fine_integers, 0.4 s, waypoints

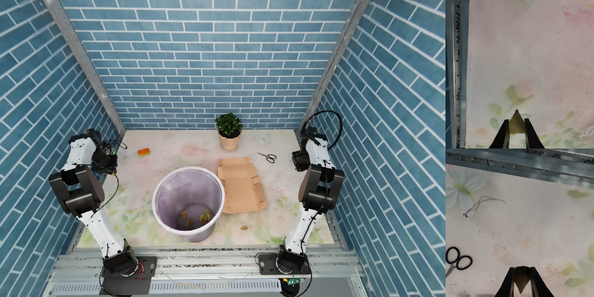R 395 -443 102, 10 -12 -99, -98 -18 -8, 17. L 378 464 105, 7 1 -100, 28 -96 1, 15. Camera -125 -45 883, 64 -2 -77, -1 -100 2
39546,-44275,10177,23810,-19943,2344,1670,37848,46403,10459,31051,4380,1128,1511

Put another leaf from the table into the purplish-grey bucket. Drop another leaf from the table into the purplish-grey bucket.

33174,-30987,18848,27932,-17096,3138,0,32897,35946,19459,30704,1042,3983,0
